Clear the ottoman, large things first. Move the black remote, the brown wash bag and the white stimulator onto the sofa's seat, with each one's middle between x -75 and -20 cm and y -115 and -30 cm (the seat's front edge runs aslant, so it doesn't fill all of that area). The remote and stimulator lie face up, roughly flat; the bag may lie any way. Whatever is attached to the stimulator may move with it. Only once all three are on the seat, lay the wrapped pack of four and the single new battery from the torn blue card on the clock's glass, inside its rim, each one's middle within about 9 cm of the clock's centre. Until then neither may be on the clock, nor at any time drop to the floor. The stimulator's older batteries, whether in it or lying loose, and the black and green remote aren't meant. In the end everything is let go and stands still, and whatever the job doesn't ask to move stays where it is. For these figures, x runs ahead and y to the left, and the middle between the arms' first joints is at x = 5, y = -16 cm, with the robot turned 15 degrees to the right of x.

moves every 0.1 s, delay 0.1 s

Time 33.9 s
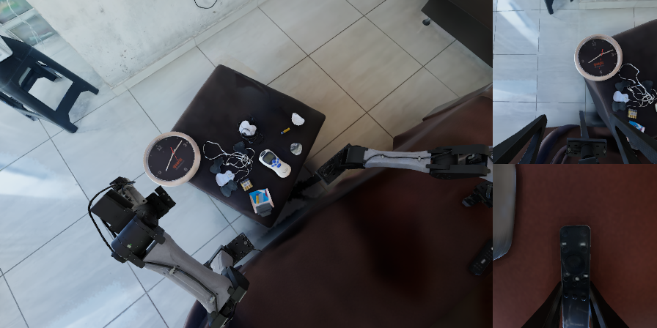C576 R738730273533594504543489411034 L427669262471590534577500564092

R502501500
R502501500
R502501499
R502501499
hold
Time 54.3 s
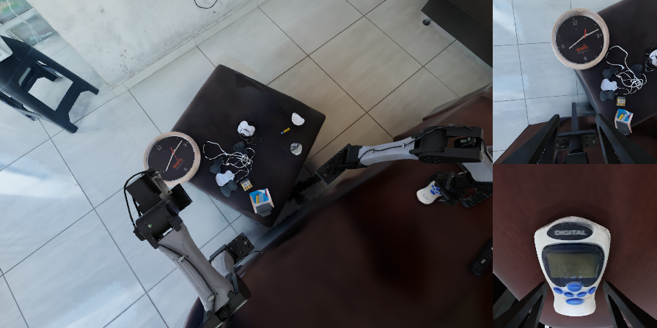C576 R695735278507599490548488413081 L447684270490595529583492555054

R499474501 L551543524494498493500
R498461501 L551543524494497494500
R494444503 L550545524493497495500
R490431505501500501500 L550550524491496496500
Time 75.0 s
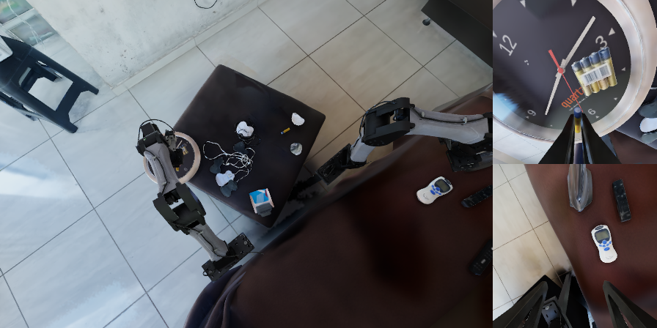C576 R678687305540591508519500402081 L426730308502600499599498512010

L496502498
L497500499
L498498500
L499498501
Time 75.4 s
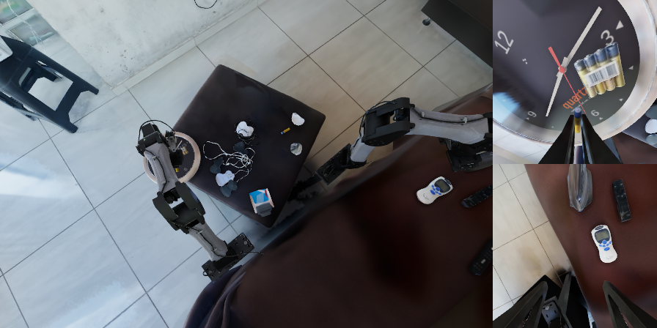C576 R678687305540591508519500402081 L425731307501600498599499511010

L500498501
L500498501
L500498501
L500498501
L500498501
L500498501
L500498501
hold
L500498501501500500525
L500498501501500500525
L500498501501500500515
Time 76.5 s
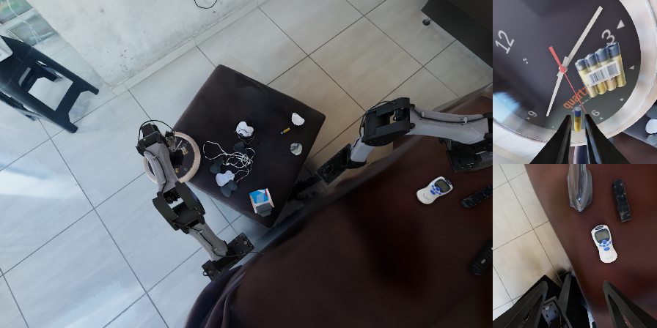C576 R678687305540591508519500402081 L425731307501600498599499511034

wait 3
L500493501
L500488501
L500477500
L501468498
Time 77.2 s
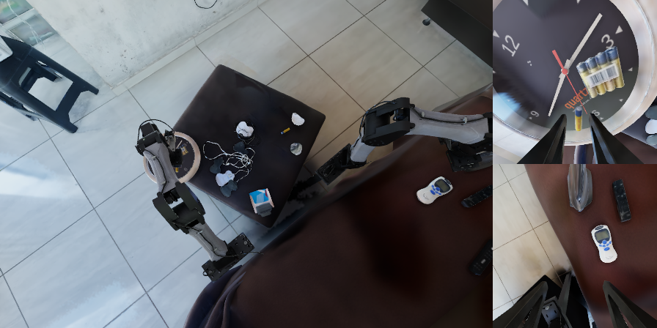C576 R678687305540591508519500402081 L424728309499600500599501511034

L504457492500499499500
L508450486500499499500
L516457473507495500500
L522460465516492502500
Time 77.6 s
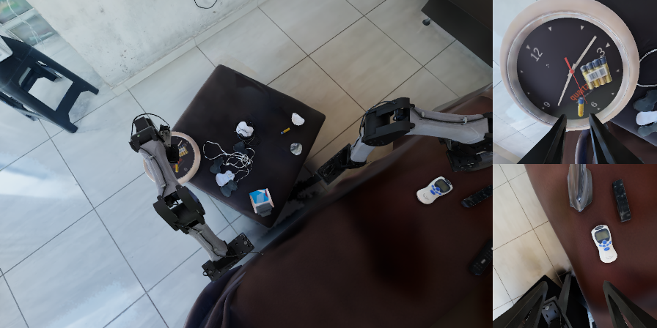C576 R678687305540591508519500402081 L425717305498600503599502512034

L524469464523490503500
L517476479529489505500
L510485495529490505500
L508490501526491503500
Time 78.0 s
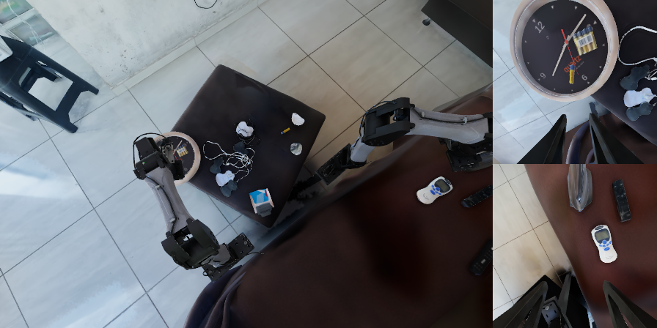C576 R678687305540591508519500402081 L431710292493598519598503520034

L505490505521493502500
L504488506518494501500
L503489508514496500500
L503493507510497499500
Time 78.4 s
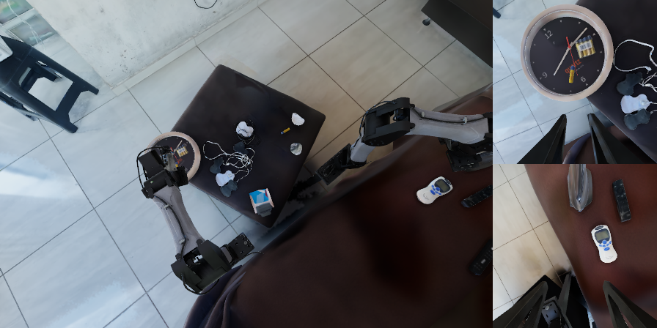C576 R678687305540591508519500402081 L433709292489594532597503526034

L503495506508498499500
L503497505506498498500
L504497504506498498500
L504496503505499498500
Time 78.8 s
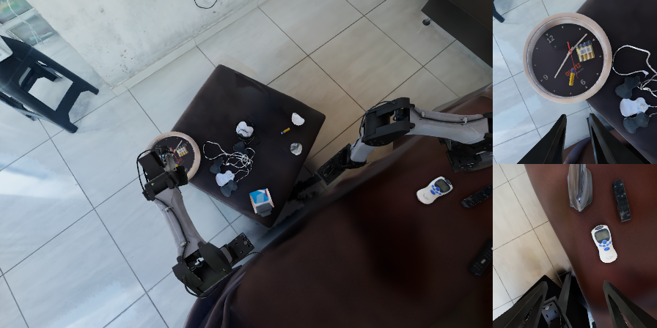C576 R678687305540591508519500402081 L432708292488593535596502527034

L503496503504499499500
L502496502503499500500
L501499501
hold
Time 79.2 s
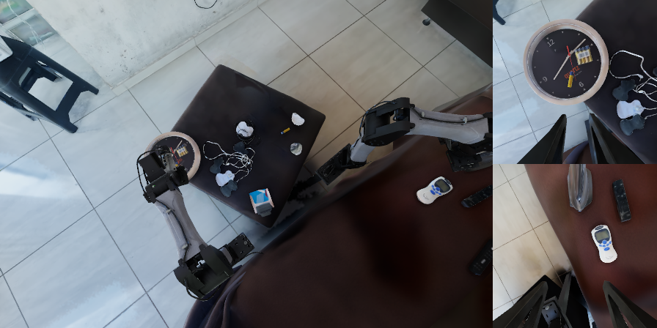C576 R678687305540591508519500402081 L433707293489592538596500528034

hold
hold
hold
hold
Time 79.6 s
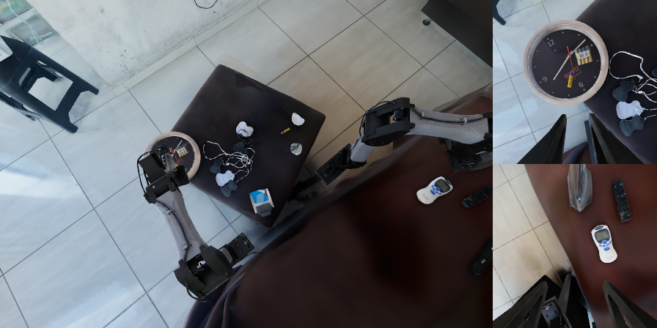C576 R678687305540591508519500402081 L433707293488592538596500529034

hold
hold
hold
hold
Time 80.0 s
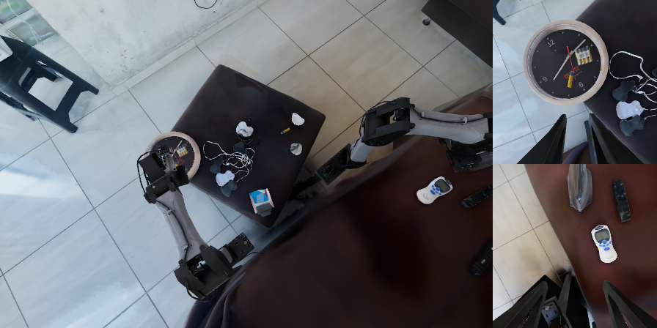C576 R678687305540591508519500402081 L433707293488592538596500529034

hold
hold
hold
hold
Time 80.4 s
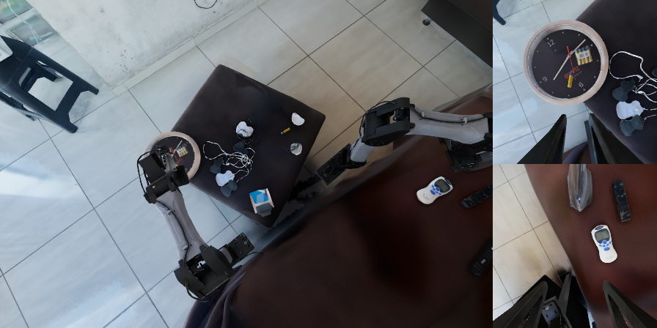C576 R678687305540591508519500402081 L433707293488592538596500529034

hold
hold
hold
hold
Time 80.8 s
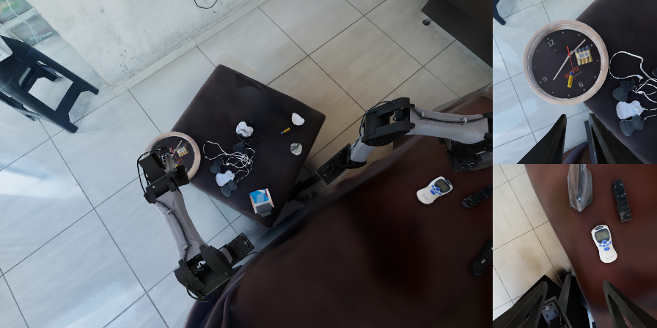C576 R678687305540591508519500402081 L433707293488592538596500529034

done
